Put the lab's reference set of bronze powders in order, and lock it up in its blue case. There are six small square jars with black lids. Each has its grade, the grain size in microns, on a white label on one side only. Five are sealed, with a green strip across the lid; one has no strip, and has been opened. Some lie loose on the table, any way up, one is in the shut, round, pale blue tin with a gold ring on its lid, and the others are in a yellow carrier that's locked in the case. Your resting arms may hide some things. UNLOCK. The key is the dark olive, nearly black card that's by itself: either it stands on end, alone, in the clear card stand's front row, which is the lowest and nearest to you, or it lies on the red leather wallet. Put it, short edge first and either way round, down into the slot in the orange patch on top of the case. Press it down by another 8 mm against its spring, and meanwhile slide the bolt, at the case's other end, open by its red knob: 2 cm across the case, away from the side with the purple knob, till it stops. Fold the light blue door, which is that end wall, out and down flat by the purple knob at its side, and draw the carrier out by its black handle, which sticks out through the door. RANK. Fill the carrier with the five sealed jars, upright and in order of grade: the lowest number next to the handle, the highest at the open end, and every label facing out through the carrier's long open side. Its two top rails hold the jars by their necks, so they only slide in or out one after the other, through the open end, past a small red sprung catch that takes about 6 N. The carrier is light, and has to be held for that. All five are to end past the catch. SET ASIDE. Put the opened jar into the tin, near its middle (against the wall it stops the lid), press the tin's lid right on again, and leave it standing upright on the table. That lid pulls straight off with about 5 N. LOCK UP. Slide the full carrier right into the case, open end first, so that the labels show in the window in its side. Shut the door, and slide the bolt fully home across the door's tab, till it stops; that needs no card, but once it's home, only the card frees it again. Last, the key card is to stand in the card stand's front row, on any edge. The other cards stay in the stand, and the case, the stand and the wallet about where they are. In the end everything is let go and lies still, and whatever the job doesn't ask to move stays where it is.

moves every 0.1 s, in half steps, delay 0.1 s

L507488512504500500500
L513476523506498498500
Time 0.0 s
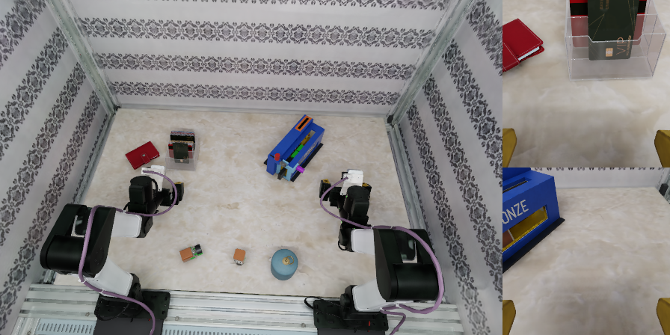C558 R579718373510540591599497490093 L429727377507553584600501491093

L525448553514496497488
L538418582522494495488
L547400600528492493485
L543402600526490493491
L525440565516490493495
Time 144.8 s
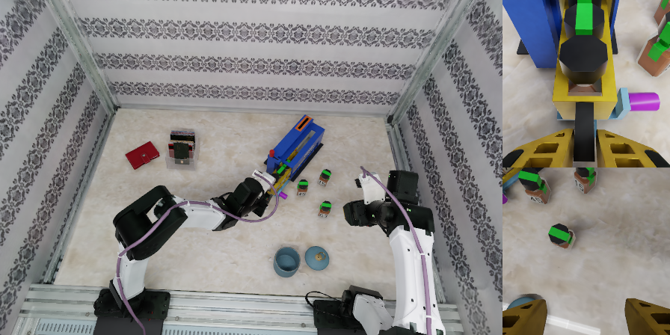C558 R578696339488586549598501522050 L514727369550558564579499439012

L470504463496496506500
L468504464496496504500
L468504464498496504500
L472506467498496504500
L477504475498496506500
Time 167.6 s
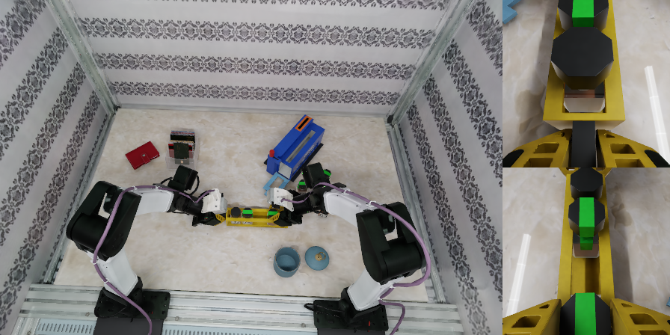C558 R519724348425566502502499600030 L481732349576565498497500400012

R554516495500500492490
R554518495499498490490
R556512497500500494490
R554508497500500496490
R544504496500498498490
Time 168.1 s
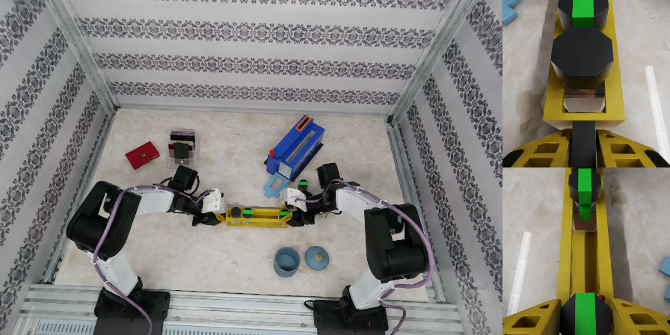C558 R529724348424565503503500600030 L481732349576565498497501400012

R528504497
R520502495
R516500495498498500490
R520498495
R518496497496498502490
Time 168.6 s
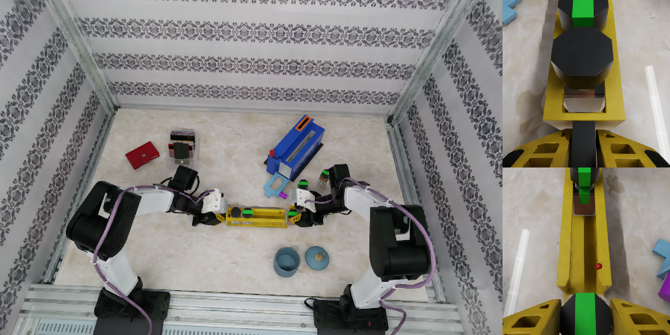C558 R535725347425566504503498600030 L481732349576565498497501400012

R512490495496498506490
R504486498497496510490
R500486498497498510490
R492486500497498510490
R488486503497498510490
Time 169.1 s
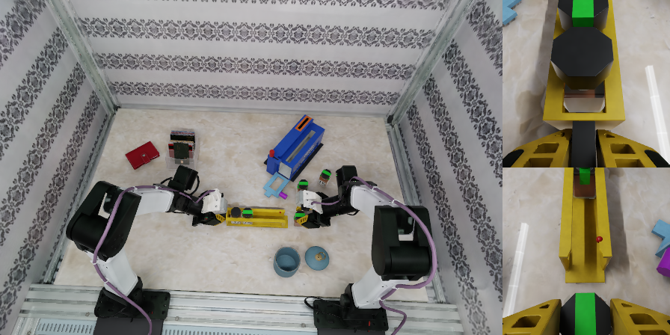C558 R540725347426567504504497600030 L481732349576565498497501400012

R486486503495498510490
R486486503495498510490
R486486503495498510490
R484486505497500512490
R484486505499500512490
